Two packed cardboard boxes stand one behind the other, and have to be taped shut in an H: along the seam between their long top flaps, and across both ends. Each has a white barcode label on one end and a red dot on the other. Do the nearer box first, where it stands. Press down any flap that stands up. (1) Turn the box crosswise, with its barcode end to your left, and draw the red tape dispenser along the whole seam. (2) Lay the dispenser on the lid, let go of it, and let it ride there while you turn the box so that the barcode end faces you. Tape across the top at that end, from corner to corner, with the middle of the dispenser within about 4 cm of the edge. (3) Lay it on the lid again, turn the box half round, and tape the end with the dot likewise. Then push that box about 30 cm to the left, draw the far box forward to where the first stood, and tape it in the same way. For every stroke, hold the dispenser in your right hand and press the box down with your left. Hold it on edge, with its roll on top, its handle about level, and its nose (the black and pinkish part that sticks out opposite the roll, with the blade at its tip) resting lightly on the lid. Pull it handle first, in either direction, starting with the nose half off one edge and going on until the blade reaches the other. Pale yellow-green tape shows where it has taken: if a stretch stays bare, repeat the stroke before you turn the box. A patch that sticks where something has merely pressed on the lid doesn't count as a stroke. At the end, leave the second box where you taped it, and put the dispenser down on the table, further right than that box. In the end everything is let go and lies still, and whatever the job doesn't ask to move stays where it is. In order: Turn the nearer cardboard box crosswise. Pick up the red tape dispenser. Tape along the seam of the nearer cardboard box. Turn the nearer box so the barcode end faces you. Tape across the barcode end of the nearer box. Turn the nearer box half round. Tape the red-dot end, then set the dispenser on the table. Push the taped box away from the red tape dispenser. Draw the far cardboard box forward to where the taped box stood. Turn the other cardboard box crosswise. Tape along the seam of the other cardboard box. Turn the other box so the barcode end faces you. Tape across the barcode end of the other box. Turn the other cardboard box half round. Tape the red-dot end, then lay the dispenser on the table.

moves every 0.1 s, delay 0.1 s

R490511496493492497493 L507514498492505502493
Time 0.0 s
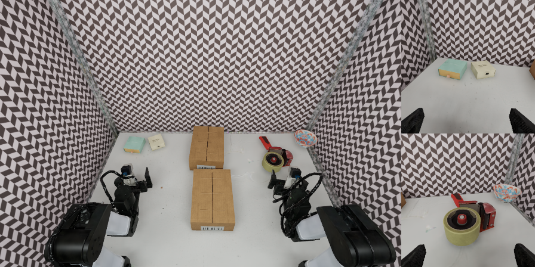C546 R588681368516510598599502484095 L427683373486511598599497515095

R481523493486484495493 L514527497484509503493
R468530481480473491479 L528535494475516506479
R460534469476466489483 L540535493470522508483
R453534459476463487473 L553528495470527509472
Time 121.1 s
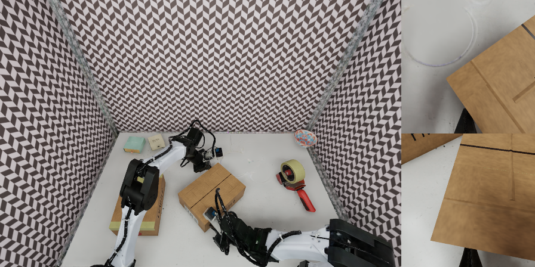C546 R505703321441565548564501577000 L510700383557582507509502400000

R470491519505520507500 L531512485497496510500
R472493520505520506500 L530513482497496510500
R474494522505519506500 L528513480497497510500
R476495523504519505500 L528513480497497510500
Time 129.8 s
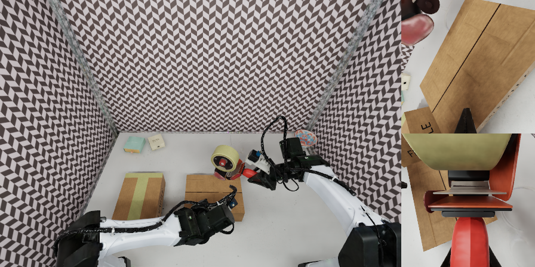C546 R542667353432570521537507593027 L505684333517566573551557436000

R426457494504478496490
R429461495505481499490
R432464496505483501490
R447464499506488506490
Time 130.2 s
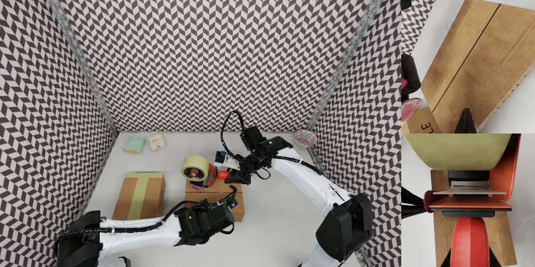C546 R519665350442581502513507599027 L505684333517566573551557436000

R459462502507492511490
R476459504507496514490
R485457508507499515490
R487456509507500516490
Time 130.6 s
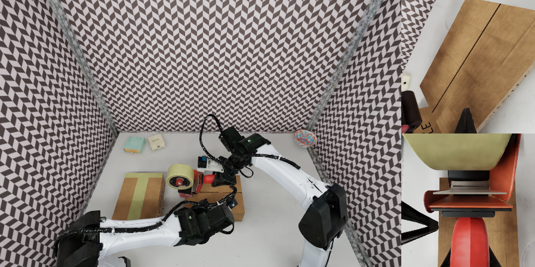C546 R509666348447585495503508600027 L505684333517566573551557436000

R486457509507500517490
R486458508506499517490
R485458508506499517490
R486460507506499517490
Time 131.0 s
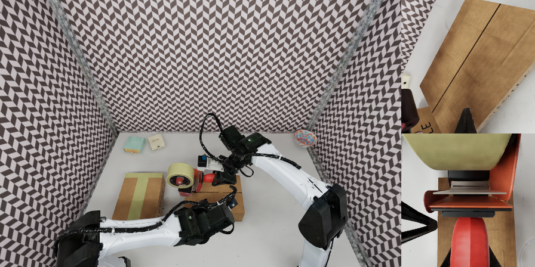C546 R509665349447585497504506600027 L505684333517566573551557436000

R487467503504498515490
R490476498502498512490
R491480494500497510490
R492483493500497508490
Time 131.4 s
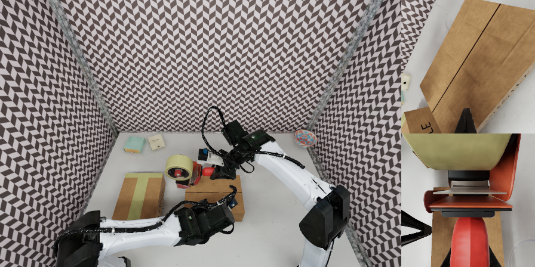C546 R507660352441581501505502600027 L505684333517566573551557436000

R494488494500497506490
R497494497500498503490
hold
R500503500
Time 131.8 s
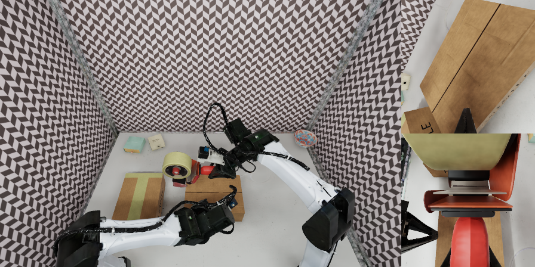C546 R505655350436576500503502600027 L505684333517566573551557436000

R500503501
R501503501
R501503501
R501504501
R501504501
R501504500
R501504500
R501504501
R498507506503500500490 L505502501500500498500
R496510512507500502490 L508505503501501497500
R497528515507500501490 L509513502500501498500
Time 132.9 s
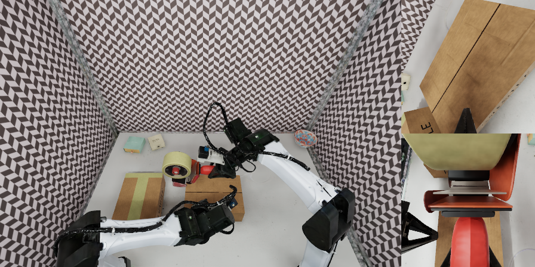C546 R505655350435576501502501600027 L506684333517566573552557436000

R499546515506501500490 L508520501499502499500
R504553509503501498490 L502527497497502502500
R506550506502502497490 L495531494495502505500
R507538504502502497490 L493526494496502505500
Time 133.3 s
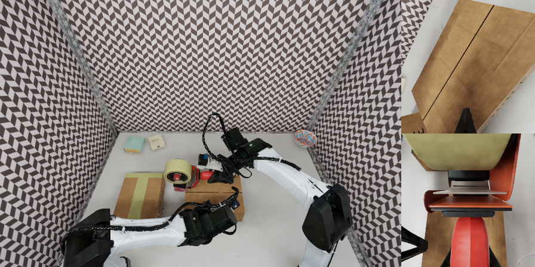C546 R505669352436577500501501600027 L508688333518566572551557435000

R508532503502502496490 L493521495497501504500
R510528501500502494490 L494515496498501503500
R513527499499503492490 L495511497
R513522498499502493490 L496509497
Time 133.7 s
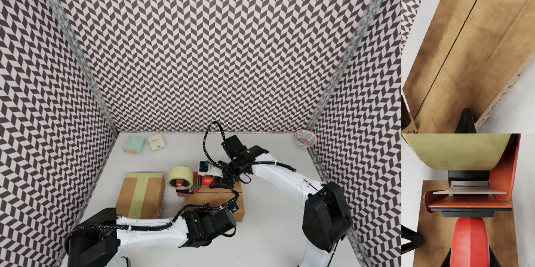C546 R506677352438578500502501600027 L507692332516568571549557434000

R512520497499500494490 L496509497
R519517496499499495490 L496509497
R526514495499498496490 L496509497
R538514493498498495490 L495509497
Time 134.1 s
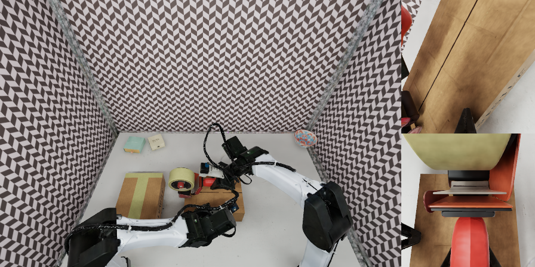C546 R508679352439579500501500600027 L507692332517568571549557434000

R547513491498499494490 L495508497498501502500
R551512488497499494490 L495509496497501503500
R551512485497498494490 L494508496497501503500
R549512483496497495490 L494509496497501503500
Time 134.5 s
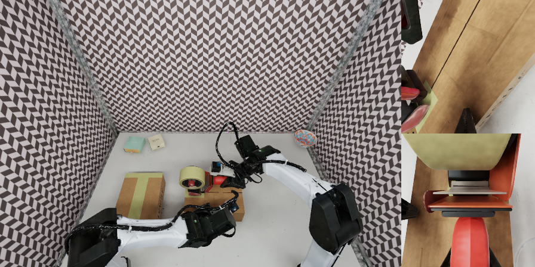C546 R521679354439579503501497600027 L507692333517567572550557435000

R548512481495497495490 L494508496497501503500
R548512480494496495490 L494508497498501503500
R547512478493496496490 L494508497497500504500
R546513476492496496490 L494508497497500504500
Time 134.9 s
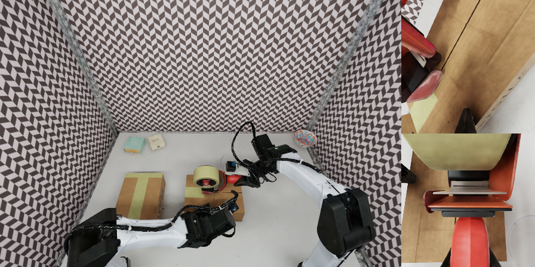C546 R533678355440580505501494600027 L507692333518567572550557435000

R545513474491496496490 L494508497497500504500
R544513473490496497490 L494508497497500504500
R544512472490496497490 L494508497497500504500
R543512471489496497490 L494508497497500504500
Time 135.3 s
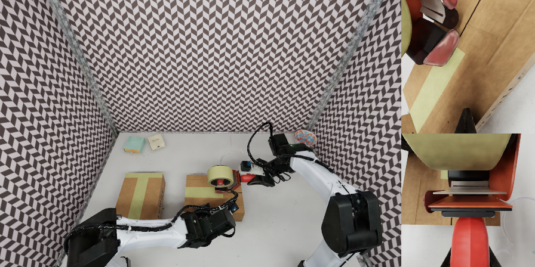C546 R547678356440580507500492600027 L507692333518567572550557435000

R542511470489496497490 L495507497497500503500
R541511470488496498490 L495507497498500503500
R540510471488496498490 L495507497498500503500
R540509472487497499490 L495507497498500503500
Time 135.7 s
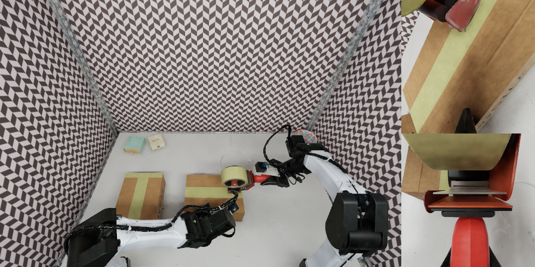C546 R560678356440580508499489599027 L507692333518567572550557435000

R538508473486498500490 L495507497498500503500
R530508473483500502490 L495507497497500503500
R522506473481502503490 L494507497497500503500
R510498475481507505490 L492506497497500504500
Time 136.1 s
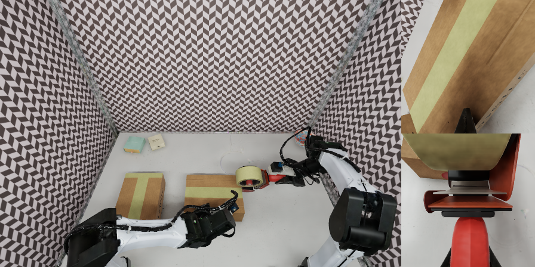C546 R574677357442581512500485599027 L507692333518567572550557435000

R503490478481513506490 L490505496497500506500
R496483481484523508490 L491494496497501506500
R493477483486533510490 L492484496497502506500
R489474481490539512490 L497476496493510506500
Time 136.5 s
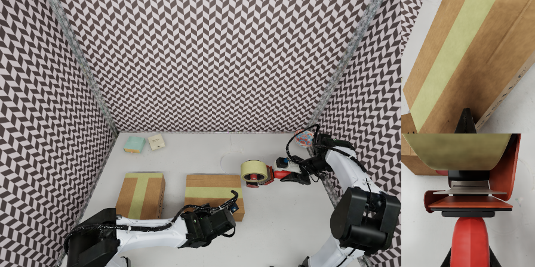C546 R578673358444581518512486598027 L507692332517568571548557434000

R486477478491542514490 L503467497490517503500
R483486479491541515490 L504465512485529500500
R482492484492540515490 L507461526482538496500
R483498489493539513490 L502462546483543493500
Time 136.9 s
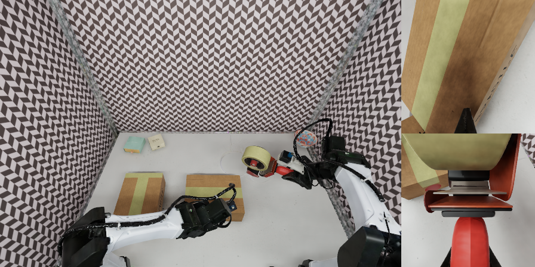C546 R576663354449576541547485587027 L503691333519581555532548418000

R486501493495539511490 L502465554484546491500
R490503497497541509490 L501474556484547489500
R493503501499543507490 L500484553482546488500
R494503505502544506490 L499494547482545484500
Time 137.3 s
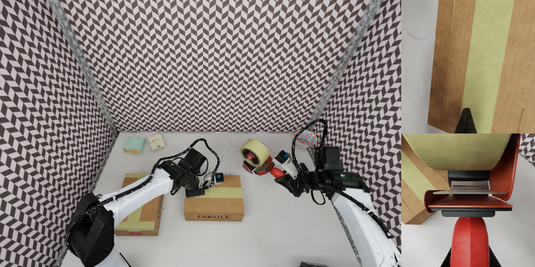C546 R568660349456572553572493569027 L497685355536589527507526404000

R496501508505546506490 L499497542481544479500
R496500511508547506490 L500511534483538475500
R495498514511549505490 L500524528485532473500
R491496516513548505490 L500530512489523479500
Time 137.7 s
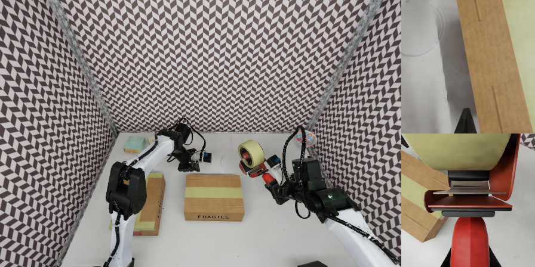C546 R559663344470573561589498546027 L494691375554584493477507403000

R489494517516548505490 L502529506493515484500
R485494518517547505490 L504512501498508490500
R484496519517547504490 L507498504502504494500
R483496517518546503490 L507488507505501495500
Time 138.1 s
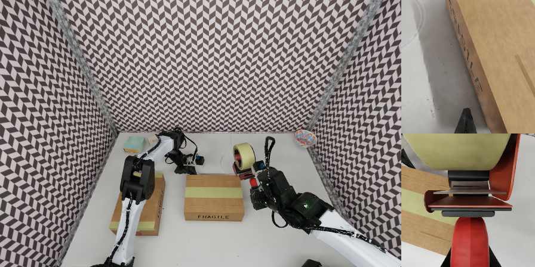C546 R544669340486574566598501520027 L491706377561575475466496406000

R482489517521545502490 L506487508505501496500
R485482516523544500490 L506488507504501496500
R488481515524543497490 L506488506504501497500
R494484514525541494490 L506488506504501497500
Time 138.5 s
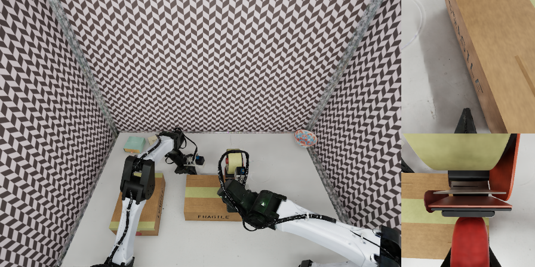C546 R530673339498575566600504497027 L492705377561575475466497406000

R499487511525538490490 L506489506504501497500
R502488511526534486490 L505490505504501497500
R501486512526530484490 L504493503503501498500
R501484516526520482490 L502496501
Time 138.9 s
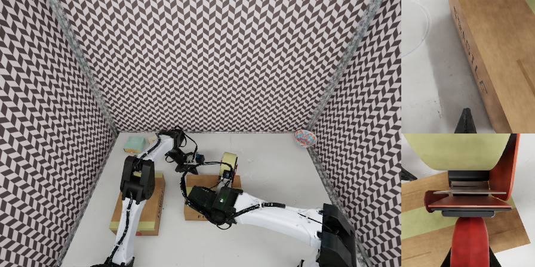C546 R516677337515576563595508468027 L492704378562575476465499406000

R503482519526511481490 L502496502
R516478519525506480490 L501496502
R525475520525503478490 L501497501
R530474520525502477490
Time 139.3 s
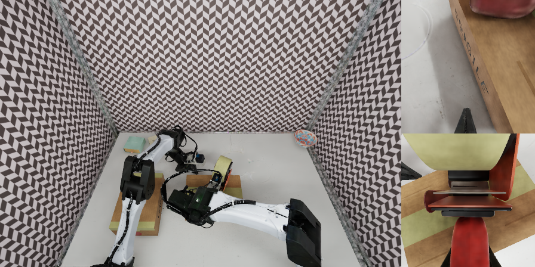C546 R508680337520577561590511457027 L493703379563574477465501406000

R530474520524502477490
R530474520524501477490
R529474520524501477490
R528474520524501477490
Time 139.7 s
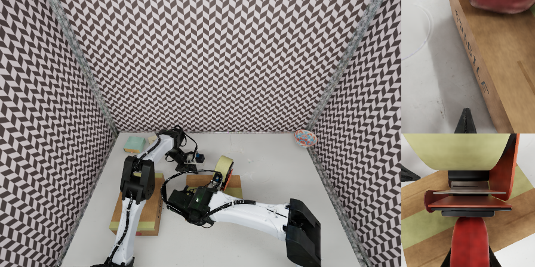C546 R509679337522576562589510456027 L493703379563574477465501406000

R525475520523500479490
R522475520522500482490
R518474520521500486490
R515475519520500488490 L500498500
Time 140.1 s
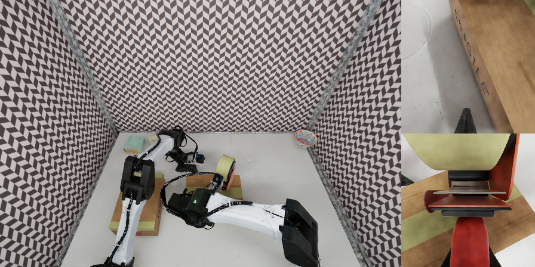C546 R512679337528571564590504456027 L493703378563574477465501406000

R512477518518499490490 L500497500
R509479516517499491490 L500497500
R507481515515499493490 L500497501
R504481513513499495490 L500498501
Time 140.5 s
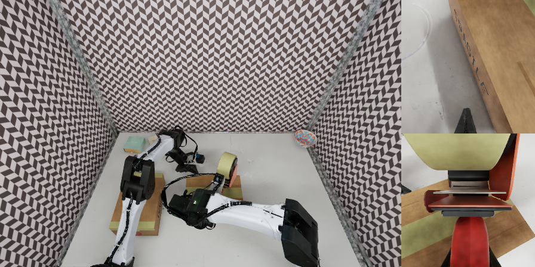C546 R514677339532566568590501456027 L493703378563574477465501406000

R503484511511499496490
R502487509509499497490
R502489507508500497490
R501492505506500498490
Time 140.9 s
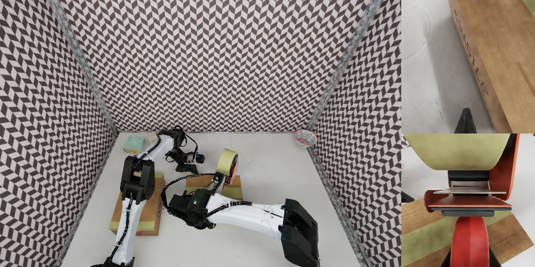C546 R515675341534560572590501457027 L493703378563574477465501406000

R500494503504500499490
R500497502
hold
hold
